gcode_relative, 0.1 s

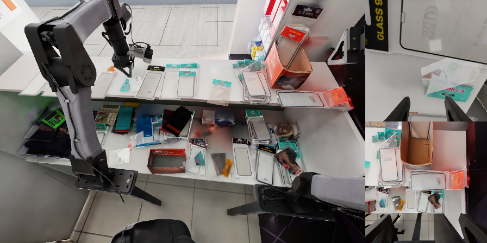R 273 -354 226, 49 -2 -87, 0 -100 2, 92. L 420 303 46, -2 1 -100, -99 -13 2, 48. Camera -83 -8 474, 52 11 -84, 12 -99 -6

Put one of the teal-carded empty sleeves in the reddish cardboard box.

T2 G91 G1 X0.0 Y-0.1 Z-2.0 A0.0 B0.0 C0.0 S47.7
